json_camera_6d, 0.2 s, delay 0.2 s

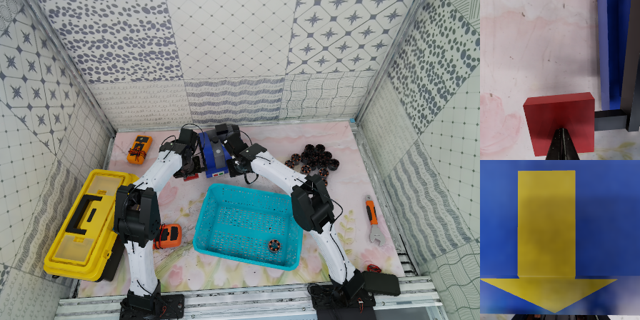R -5 34 1089, -13 16 98, 96 -23 16, 42. L -200 47 1073, -6 28 96, 98 -16 10, 2. Camera 995, -1 -56 -83
{"right": {"position": [-0.005, 0.034, 1.089], "rotation": [-0.249, -0.960, 0.128, 0.960, -0.228, 0.162], "gripper": 0.042}, "left": {"position": [-0.200, 0.047, 1.073], "rotation": [-0.182, -0.947, 0.265, 0.982, -0.159, 0.104], "gripper": 0.002}}

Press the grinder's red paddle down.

{"right": {"position": [-0.006, 0.027, 1.080], "rotation": [-0.243, -0.964, 0.107, 0.960, -0.223, 0.168], "gripper": 0.031}, "left": {"position": [-0.198, 0.066, 1.108], "rotation": [-0.181, -0.943, 0.278, 0.982, -0.157, 0.105], "gripper": 0.002}}
